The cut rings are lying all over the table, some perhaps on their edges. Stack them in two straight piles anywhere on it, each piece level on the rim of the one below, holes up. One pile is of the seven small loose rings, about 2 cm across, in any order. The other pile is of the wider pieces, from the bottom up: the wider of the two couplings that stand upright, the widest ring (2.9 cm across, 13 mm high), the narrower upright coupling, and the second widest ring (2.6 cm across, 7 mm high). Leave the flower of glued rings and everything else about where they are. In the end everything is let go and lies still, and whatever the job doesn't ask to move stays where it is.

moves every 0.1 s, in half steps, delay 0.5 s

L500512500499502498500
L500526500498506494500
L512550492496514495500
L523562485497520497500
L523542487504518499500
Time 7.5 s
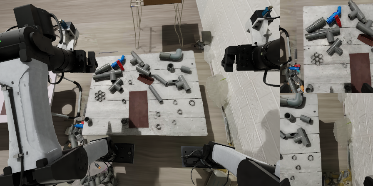C565 R567600317501589545600502494094 L438601324500589545600501496095

L529534484506520500485
L536534481508522500485
L541542476504524501492
L542548472502524499485
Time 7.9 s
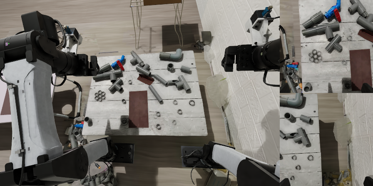C565 R567600317501589545600502494094 L438608322503592540600499494095

L539552470502524499485
L539556468502524499492
L538556464502526499484
L536556465502526501484
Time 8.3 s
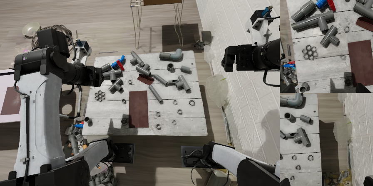C565 R567600317501589545600502494094 L442617317506593537599499486080

L535558463502526501491
L533560462502526499491
L529560463502526499492
L527558463502524499495
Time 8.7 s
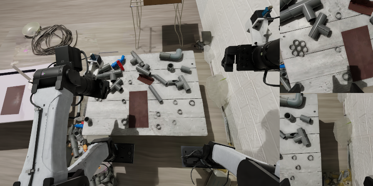C565 R567600317501589545600502494094 L448627310510594533597499475062

L527560463500526500500
L525562462500526500500
L520550469500522500500
L517548472502520499500
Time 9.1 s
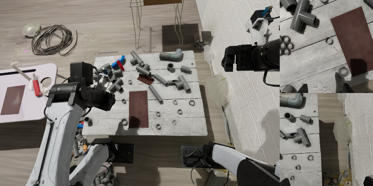C565 R567600317501589545600502494094 L452638302513595529593499463045

L516542477502518499500
L512538478502516499500
L511532480502516499500
L508528485502514499500
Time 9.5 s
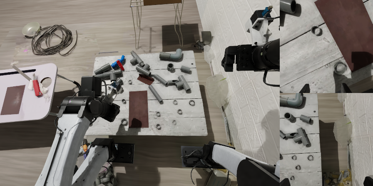C565 R567600317501589545600502494094 L455649294515596524588498452042

L509526487502512499500
L507520490500510500500
L509516493502508499500
L507516494502508499500
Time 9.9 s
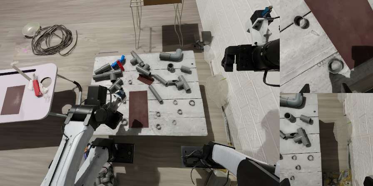C565 R567600317501589545600502494094 L457656289516596521584499445042

L504518493502506499500
L502516493
L503512495
L503512497
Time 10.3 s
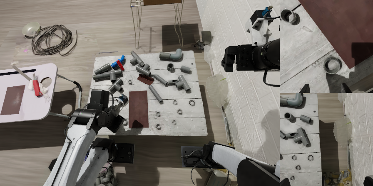C565 R567600317501589545600502494094 L457660287516597520581499442042

L504508499
L504506499
L502502501
hold
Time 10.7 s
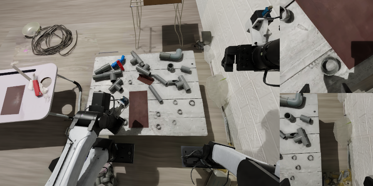C565 R567600317501589545600502494094 L458663286516597520580499440042

hold
hold
hold
hold
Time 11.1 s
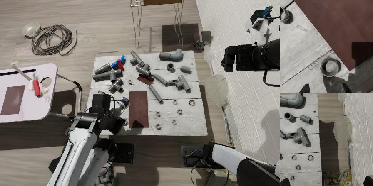C565 R567600317501589545600502494094 L458663286516596521580500440042

hold
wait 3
L506508500
L511516503
L514524504
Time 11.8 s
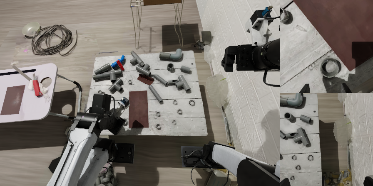C565 R567600317501589545600502494094 L458664286516596521579500439042

L510524507
L505516509
L503514512502494499500
L503514512502494501500
L502516508
L502516508
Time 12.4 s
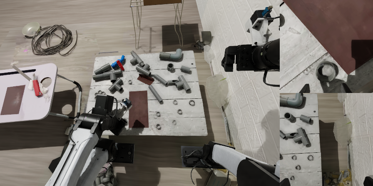C565 R567600317501589545600502494094 L460666286518596521577499437042

L499514511501494502500
L498512509501494502500
L498510507501494502500
L498508507501494502500
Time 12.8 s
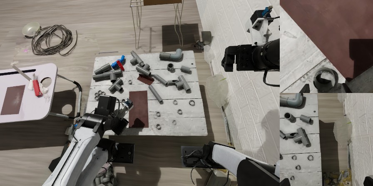C565 R567600317501589545600502494094 L461669286518596521577499437042

L498506507
L497504505
L497502503
L496502501
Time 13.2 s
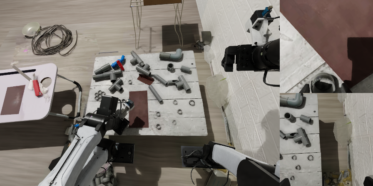C565 R567600317501589545600502494094 L462671287518596521577499437042

L496502501
L496502501
L496502501
L496502501
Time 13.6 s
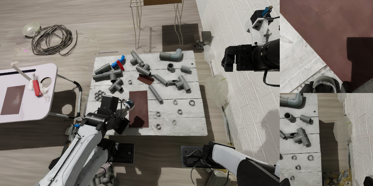C565 R567600317501589545600502494094 L462672287518596521578499437042

L496502499
L496502499
L496502499
hold
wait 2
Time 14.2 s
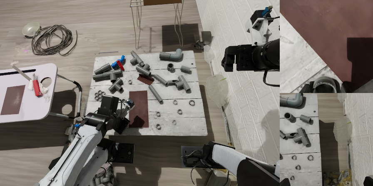C565 R567600317501589545600502494094 L462672288518596521578499437042

hold
hold
L498500501500498500495
L500500500500500500495
L500500500500500500494
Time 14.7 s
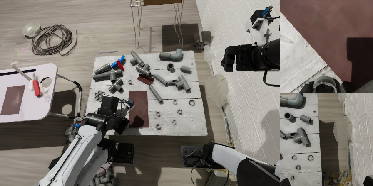C565 R567600317501589545600502494094 L462672288518596521578500438042

L500500500500500500494
L500500500500500500494
L500500500500500500494
L500500500500500500494
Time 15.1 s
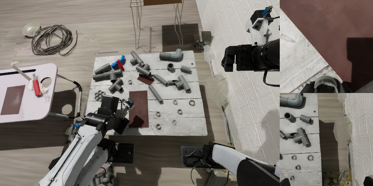C565 R567600317501589545600502494094 L461672288517596522579500439039

L500500500500500500494
L500500500500500500494
L500500500500500500495
L500500500500500500507
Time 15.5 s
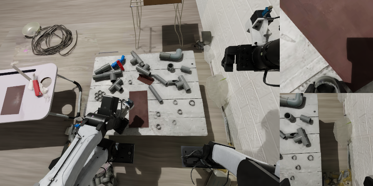C565 R567600317501589545600502494094 L461672288517596522579500439031

L500488500
L500478500
L513462523
L526448547
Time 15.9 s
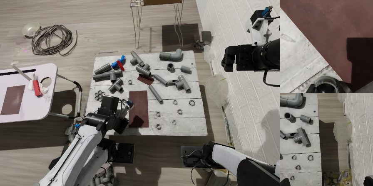C565 R567600317501589545600502494094 L461672288517596522579500439028

L539446572
L541458580
L538468576503496497500
L542468582507494496500
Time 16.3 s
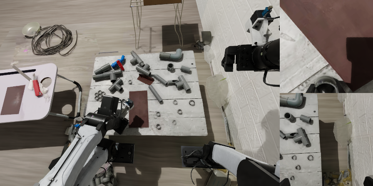C565 R567600317501589545600502494094 L461672287516596521579500439028

L548466588510496497500
L552466589510496497500
L555466591510496497500
L554468589508496498500
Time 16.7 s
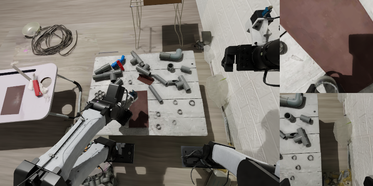C565 R567600317501589545600502494094 L466667294516597517578498438028

L556470588506496498500
L541476563506496498500
L542476559505496496500
L544476560
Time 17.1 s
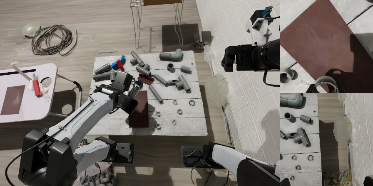C565 R567600317501589545600502494094 L473664307516597517579498439028

L554474572
L558474573
L556476567
L549478557
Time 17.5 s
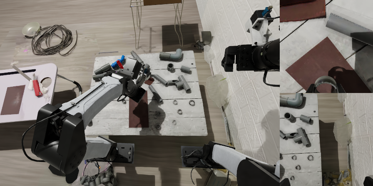C565 R567600317501589545600502494094 L481661319516597519580499440028

L551480554499496502500
L553480554
L546484545
L548484547
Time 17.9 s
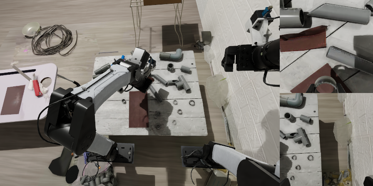C565 R567600317501589545600502494094 L489658330517596521580499440028

L548484547495496504500
L540488539
L541490536
L540492532495498504500
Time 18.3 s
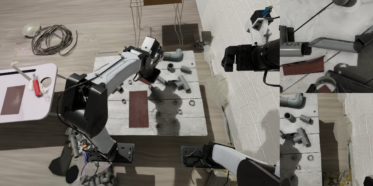C565 R567600317501589545600502494094 L499655340517596522581499441028

L549490540
L550494538
L541502528495498504500
L536508523495498505500
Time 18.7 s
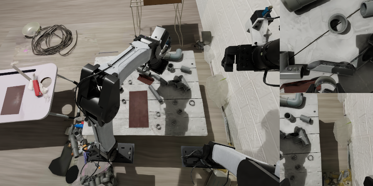C565 R567600317501589545600502494094 L507653348518596522581499442028

L520510511495498505500
L515514508495498505500
L513514509495498504500
L516514514
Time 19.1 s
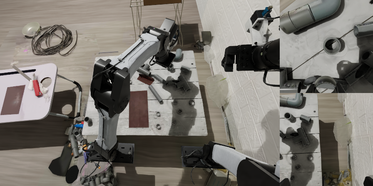C565 R567600317501589545600502494094 L515651356518596523581499442028

L513518511
L509520504
L509520502
L509518504
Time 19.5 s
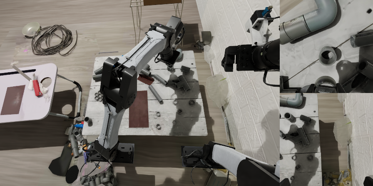C565 R567600317501589545600502494094 L520652359517596522582499442028

L509518504
L508518506
L508514506
L506512507
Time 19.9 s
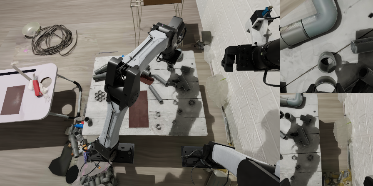C565 R567600317501589545600502494094 L521655360517596521582498443028

L504514505
L503514503
L503514503
L503514503
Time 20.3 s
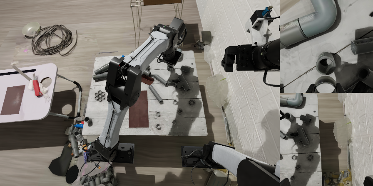C565 R567600317501589545600502494094 L522656360516597520582498443028

L503514503
L502514501
L502514501
L502514501
L502514501
L502514501
L502512501
L502508501
hold
L501494504
L501494504
L501494504
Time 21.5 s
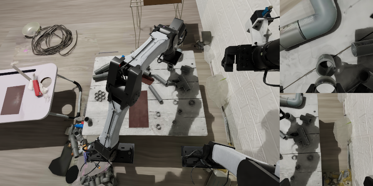C565 R567600317501589545600502494094 L522657360516597521582498443028

L501494504
L501494504
L501494504
L501494504
L503494503
L504496505
L507500509
L507504509
L505508509
L504508507
L505506509
L504506507
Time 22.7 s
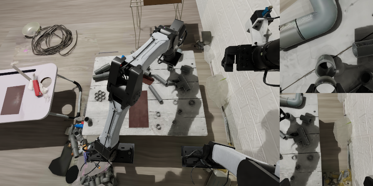C565 R567600317501589545600502494094 L522658361516597520582499443028

L504506507
L504506507
L504508505
L504508505
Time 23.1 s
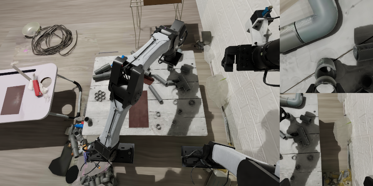C565 R567600317501589545600502494094 L523660362515597520582499443028

L501506504
L501508502
L500512500
L498514499
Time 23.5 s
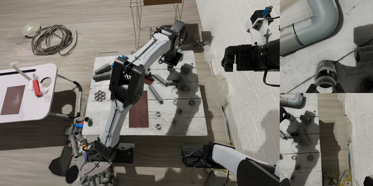C565 R567600317501589545600502494094 L523661362515597520582499443028

L497516497
L496516495
L495516495
L494518493
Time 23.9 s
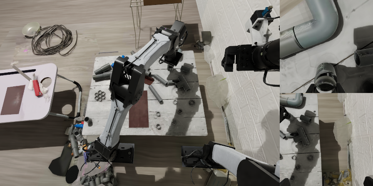C565 R567600317501589545600502494094 L524661363516596521582499443028

L494516493
L494514493
L496512495
L496512495
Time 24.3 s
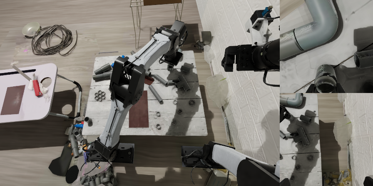C565 R567600317501589545600502494094 L524661363517596522582499443028

L496512495
L496512495
L496512495
L495512495
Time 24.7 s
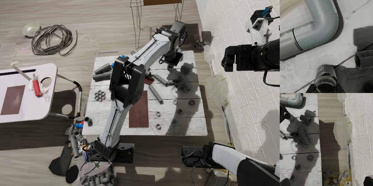C565 R567600317501589545600501494094 L524662363517596522582499443028

L496512495
L496510495
L496510495
L496510495
L496510495
L497508497
L497508497
L497506497
L497506497
L497506497
L497506497
L497506497
L497504497
L498504499
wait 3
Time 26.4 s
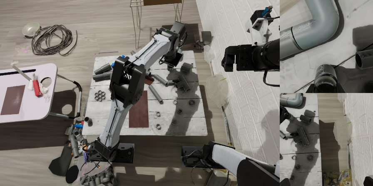C565 R567600317501589545600501494094 L524663363516596521582499443028

L498500499
L497500497
hold
L500496500
L500494500
L500494500
L500494500
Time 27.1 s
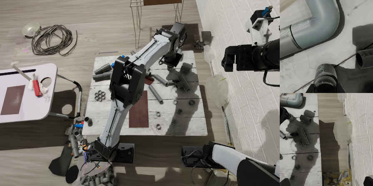C565 R567600317501589545600501494094 L524664362516597520582499443028

L500494500
L500494500
L500494500
L500494500
L500494500
L500494500
L500494500
L500494500
L500494500
L500494500
L500494500
L501492502
L501494502
L502494501
L502494501
L502494501
L501494502
L501494502
L502494501
L502494501
L502494501
L501494502
L501494502
L502494501
L502494501
L502494501
L502494501
L502494501
L501494502
L501494502
L502494501
L502494501
L502494501
L501494502
L501494502
L501494502
L502494501
L502494501
L501494502
L502494501
L502494501
L501494502
L501494502
L502494501
L502492501
L502490501
L503490503
L503492503
L503492503
L503496503
L503496503
L501496502
L501498502
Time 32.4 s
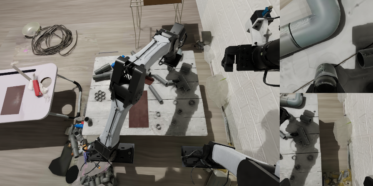C565 R567600317501589545600501494094 L523664362515597520582499443028

hold
hold
hold
L502498501500500500514
L502498501500500500511
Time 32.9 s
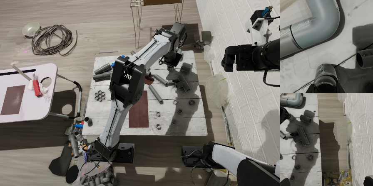C565 R567600317501589545600501494094 L524664363516597521582499443028

L501500502500500500506
hold
hold
hold
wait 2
